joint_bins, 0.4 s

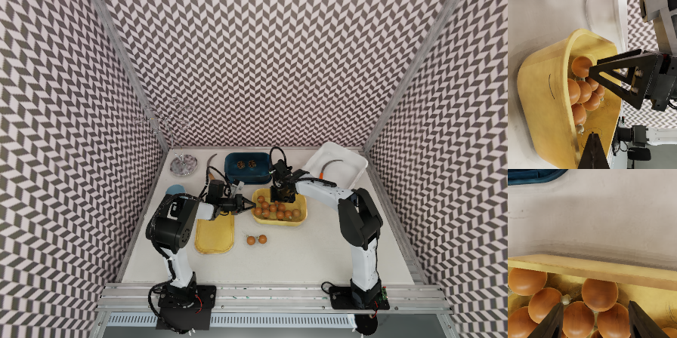R joints 36 118 91 -45 3 34, 381 -40 56, 27 14 -95, 4 -99 -13, 54. L joints -13 107 43 24 60 -41, 336 74 76, 16 -94 -31, -17 -34 92, 0. Camera -111 64 882, 63 1 -78, 1 -100 0

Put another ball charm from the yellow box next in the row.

128 132 127 133 128 128 142 128 128 128 128 128 128 0
